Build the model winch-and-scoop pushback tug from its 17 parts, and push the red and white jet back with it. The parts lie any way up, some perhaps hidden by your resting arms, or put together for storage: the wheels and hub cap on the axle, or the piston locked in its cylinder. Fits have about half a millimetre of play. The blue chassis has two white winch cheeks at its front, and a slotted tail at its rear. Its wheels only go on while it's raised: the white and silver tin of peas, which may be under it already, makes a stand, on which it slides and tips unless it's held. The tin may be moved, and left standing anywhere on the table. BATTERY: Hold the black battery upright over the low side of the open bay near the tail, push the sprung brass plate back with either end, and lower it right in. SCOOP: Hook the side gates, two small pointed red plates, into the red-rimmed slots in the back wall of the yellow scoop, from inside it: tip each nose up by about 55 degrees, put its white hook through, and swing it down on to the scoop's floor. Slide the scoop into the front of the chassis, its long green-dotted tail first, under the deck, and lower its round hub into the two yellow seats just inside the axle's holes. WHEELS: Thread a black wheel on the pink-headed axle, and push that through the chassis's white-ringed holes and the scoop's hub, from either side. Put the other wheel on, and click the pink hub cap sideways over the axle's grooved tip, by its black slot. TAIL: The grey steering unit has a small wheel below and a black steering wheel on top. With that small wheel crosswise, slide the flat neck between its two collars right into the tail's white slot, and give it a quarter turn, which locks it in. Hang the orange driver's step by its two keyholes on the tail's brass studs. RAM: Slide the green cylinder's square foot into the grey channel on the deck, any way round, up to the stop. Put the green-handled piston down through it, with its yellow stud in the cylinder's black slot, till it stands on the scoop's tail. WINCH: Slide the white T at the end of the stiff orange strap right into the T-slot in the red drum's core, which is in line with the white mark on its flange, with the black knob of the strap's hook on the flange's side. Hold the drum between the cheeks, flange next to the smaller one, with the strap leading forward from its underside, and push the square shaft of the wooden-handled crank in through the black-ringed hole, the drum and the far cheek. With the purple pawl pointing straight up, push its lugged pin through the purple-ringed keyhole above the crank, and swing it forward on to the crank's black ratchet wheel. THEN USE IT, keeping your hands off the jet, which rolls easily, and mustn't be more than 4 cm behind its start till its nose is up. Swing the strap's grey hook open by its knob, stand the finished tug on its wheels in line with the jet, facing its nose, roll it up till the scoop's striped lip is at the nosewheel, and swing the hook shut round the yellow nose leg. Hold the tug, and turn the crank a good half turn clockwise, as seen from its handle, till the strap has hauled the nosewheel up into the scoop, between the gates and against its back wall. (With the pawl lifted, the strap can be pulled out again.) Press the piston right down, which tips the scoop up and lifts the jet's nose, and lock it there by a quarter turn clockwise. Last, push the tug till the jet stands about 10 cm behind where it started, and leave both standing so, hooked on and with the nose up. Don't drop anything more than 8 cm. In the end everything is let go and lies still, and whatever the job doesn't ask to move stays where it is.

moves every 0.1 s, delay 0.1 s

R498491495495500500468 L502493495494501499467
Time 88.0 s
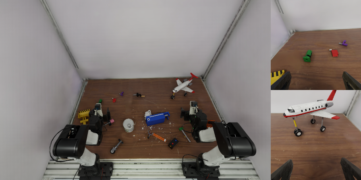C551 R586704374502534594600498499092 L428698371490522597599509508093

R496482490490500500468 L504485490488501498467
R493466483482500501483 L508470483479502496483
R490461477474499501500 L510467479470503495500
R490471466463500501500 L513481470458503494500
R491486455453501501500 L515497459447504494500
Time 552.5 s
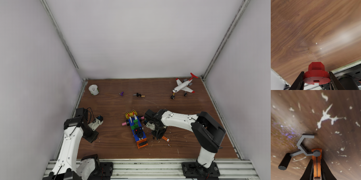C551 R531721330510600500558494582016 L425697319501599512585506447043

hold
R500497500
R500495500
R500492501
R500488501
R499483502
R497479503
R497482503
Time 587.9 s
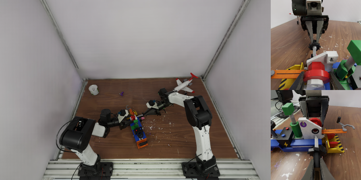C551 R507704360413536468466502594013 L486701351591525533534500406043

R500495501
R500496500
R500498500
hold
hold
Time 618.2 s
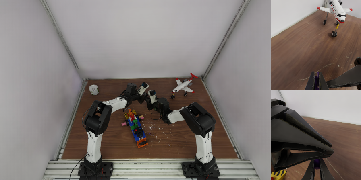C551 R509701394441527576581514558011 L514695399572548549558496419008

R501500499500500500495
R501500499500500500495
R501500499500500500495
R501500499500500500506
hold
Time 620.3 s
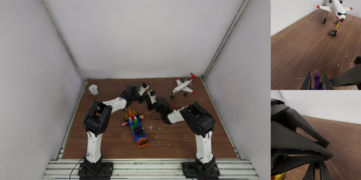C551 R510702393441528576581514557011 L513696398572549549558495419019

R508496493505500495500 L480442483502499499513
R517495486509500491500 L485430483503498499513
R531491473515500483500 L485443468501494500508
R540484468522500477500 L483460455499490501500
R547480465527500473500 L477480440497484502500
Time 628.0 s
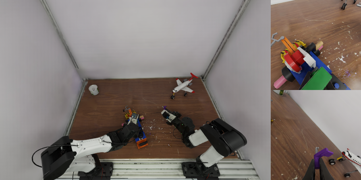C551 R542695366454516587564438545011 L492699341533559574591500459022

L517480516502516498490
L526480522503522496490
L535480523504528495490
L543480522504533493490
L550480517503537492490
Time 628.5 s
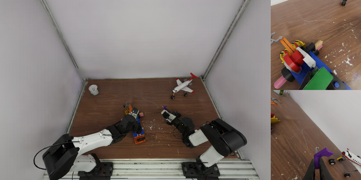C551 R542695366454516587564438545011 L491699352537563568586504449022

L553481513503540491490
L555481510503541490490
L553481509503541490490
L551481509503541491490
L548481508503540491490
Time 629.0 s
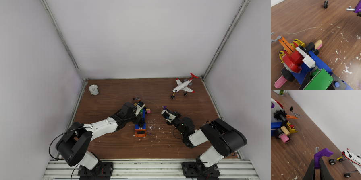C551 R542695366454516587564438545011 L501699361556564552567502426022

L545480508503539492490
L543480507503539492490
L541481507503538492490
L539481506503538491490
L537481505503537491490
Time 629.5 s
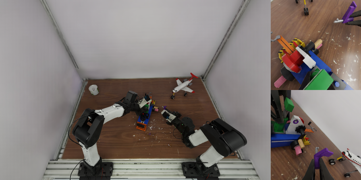C551 R542695366454516587564438545011 L513699372572565525534499406022

L529481497502529491490
L526482495502527491490
L524483494502526492490
L523483498502523491490
L521485498501521491490
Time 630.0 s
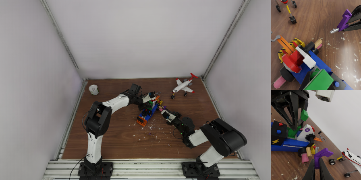C551 R542695366454516587564438545011 L520699376576565508511498401022

L518486494501519491490
L517486496501518491490
L517487496501516492490
L514487495501513492490
L514488495500513492490
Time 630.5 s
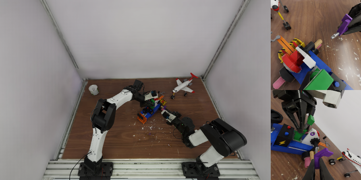C551 R542695366454516587564438545011 L524699379576564496496498400022

L514489496500513492490
L515490497500513491490
L512490494500511491490
L510490492500509492490
L509490493500507492490
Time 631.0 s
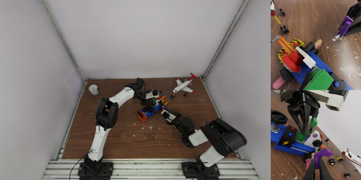C551 R542695366454516587564438545011 L525699380576564490489498401022

L509489494500506492490
L510489494500506492490
L510490494500506492490
L509490494499505492490
L508490495499504493490
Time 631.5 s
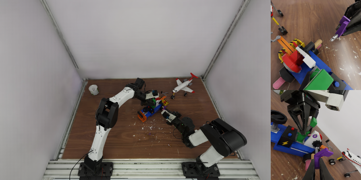C551 R542695366454516587564438545011 L525699379577563489486498401022

L507490496499503494490
L506490497500503495490
L505490498500502496490
L505491499500501496490
L504491499500501497490
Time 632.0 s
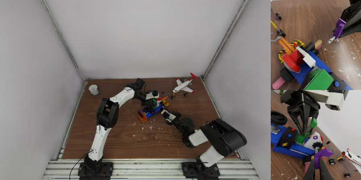C551 R542695366454516587564438545011 L526699378578561486484498401022

L504491499501501497490
L503491500
L503492500
L503492501
L502493501
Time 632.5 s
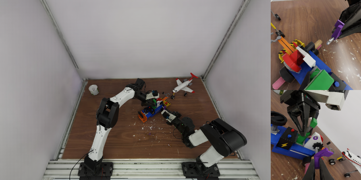C551 R542695366454516587564438545011 L527699378579560485483497401022

L501493502
L501493503
L500493503
L500493503
L500494503
L500494503
L500494503
L500495503
L500495503
L500495503
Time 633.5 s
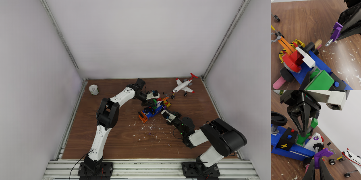C551 R542695366454516587564438545011 L527699377579559484483497402022

L500495502
L500496502
L500496502
L500496501
L500496501
L501496501
L500496501
L500496500
L500496501
L500497500
L500497500
L500497500
L501496501501501501490
L500495502502503502490
L500496502502503502490
L499503502502504503490
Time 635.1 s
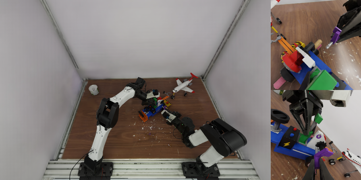C551 R542695366454516587564438545011 L528693379580558486482501402022

L498517499499503504490
L497525497497502505490
L497530497496501505490
L497532498496501505490
L497532499496501505490
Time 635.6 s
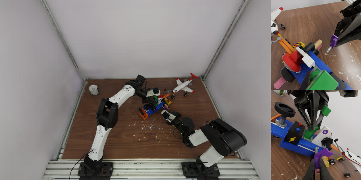C551 R542695366454516587564438545011 L528691379580559486480504402022

L497532499496501505490
L497531499496501505490
L497530498496501505490
L498529498496500505490
L498528499496500505490
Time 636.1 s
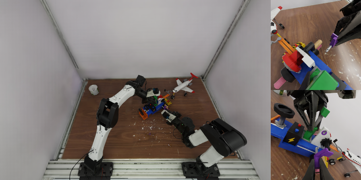C551 R542695366454516587564438545011 L528692379579559485479503402022

L497526499497500504490
L497520499498500504490
L498510499
L498504500
L498503500
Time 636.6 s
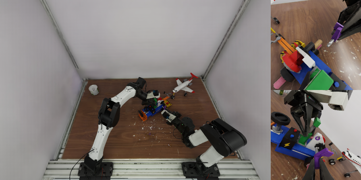C551 R542695366454516587564438545011 L528698379578560483478500402022

L498502499
L498502499
L499501499
hold
hold
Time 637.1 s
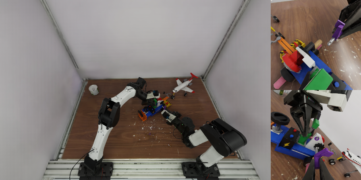C551 R542695366454516587564438545011 L528699379577561483479500402022

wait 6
R499500503499500499500 L500500499
R497500506498501499500 L500501500
R495500510498502499500
R495499511498503499500
R495500510498503499500
R497503506497503499500
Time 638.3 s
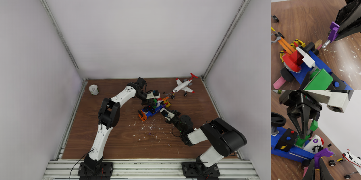C551 R541694369455517588564438545011 L528699379577561483479500402022

R497504505497502500500
R497504506497502500500
R496502507
R496502506
R496503505
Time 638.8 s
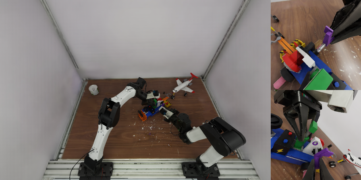C551 R540694371457519588565438545011 L528699379577561483479500402022

R497503503
R498501502
hold
hold
R498499501
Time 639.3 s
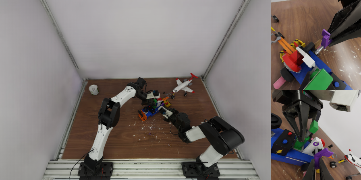C551 R539695372457520588564438545011 L528699379577561483479500402022

R498499501
hold
hold
hold
hold
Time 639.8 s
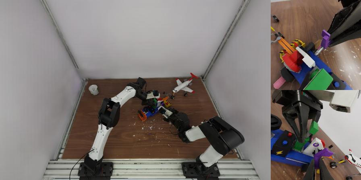C551 R539695372457520588565439545011 L528699379577561483479500402022

hold
R499500501
R498501502500501500500
R498501503
R498502503
R499501503499502500500
R499501502
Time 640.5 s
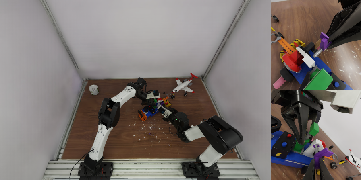C551 R538695373458520589565439545011 L528699379577561483479500402022

R499501502
R500501502
R500501502
R499502502
R499502502
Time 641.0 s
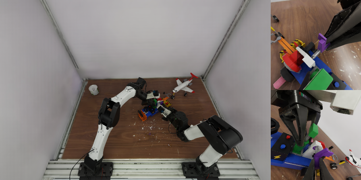C551 R537695374459520589566439544011 L528699379577561483479500402022

R499503502
R498501502
R498501502
R498500503
R497500503
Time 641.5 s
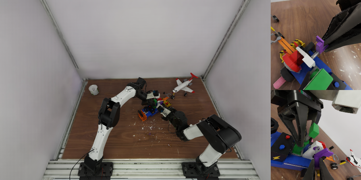C551 R537696375460521589566439544011 L528699379577561483479500402022

R497500503
R498500502
R498500502
hold
hold
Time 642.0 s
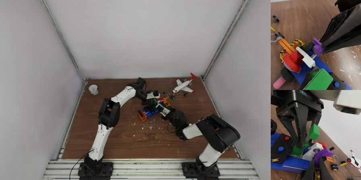C551 R536696376460521589566439544011 L528699379577561483479500402022

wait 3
R499500501
R499500502
R498500503501500500500
R498500503
R498500504
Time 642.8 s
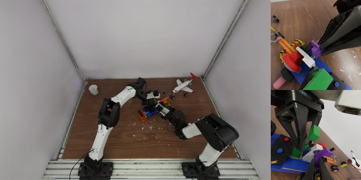C551 R536696377459521589566439544011 L528699379577561483479500402022

R498500503
R498500503
R499499502
R499500502
hold
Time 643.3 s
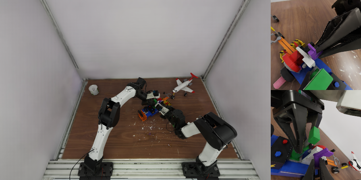C551 R535696378459520589566439544011 L528699379577561483479500402022

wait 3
R500500501498500503500
R500500501496500506500
R500500501492499511500
R501500501489500515500
R500501500486498519500
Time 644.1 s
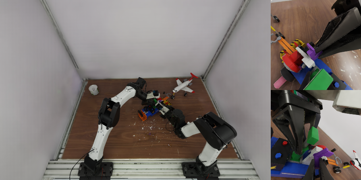C551 R535696378459521589570445545011 L528699379577561484479501402022

R500501498484498520500 L500500498
R500501498484498521500 L500500498
R500501498484499522500 L500500498
R500501498484499522500 L500500498
R501501498483499522500 L500500498
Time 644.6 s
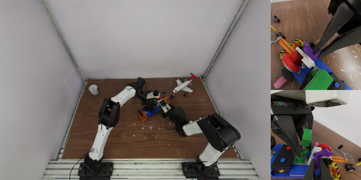C551 R535696378453524585580471552011 L527699379577561484479501402022

R501501498483499522500 L500500498
R501501498483499522500 L500500498
R501501498483499522500 L500500498
R501501498483499522500 L500500498
R501501498483499522500 L500500498
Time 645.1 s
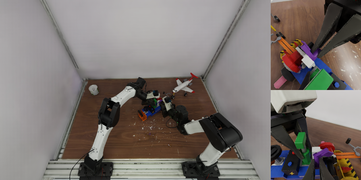C551 R535696378445526580583506555011 L527699379577561484479501402022

R501501498484500521500 L500500498
R501501498484500521500 L500500498
R502501499484500521500
R501501499484499522500
R501501499485499522500
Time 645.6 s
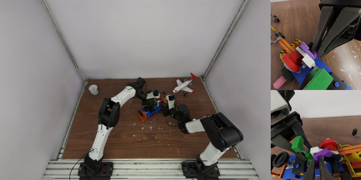C551 R535696378440526575579534551011 L527699379577562484479500402022

R501501499485500522500
R501501499485500522500
R501501499485500522500
R502501500485500521500
R502501500487499518500
